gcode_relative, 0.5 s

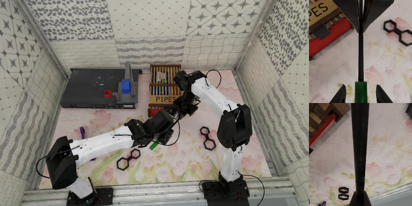R 313 -131 140, -14 17 -98, -69 -72 -3, 8. L 235 -55 163, 45 -44 -78, -69 -72 1, 41. Camera -138 5 928, 57 -1 -82, -5 -100 -2

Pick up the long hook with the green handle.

T1 G91 G1 X0.0 Y0.0 Z0.0 A0.0 B0.0 C0.0 S0.0
T2 G91 G1 X0.8 Y0.0 Z-3.0 A0.1 B0.1 C0.0 S40.2
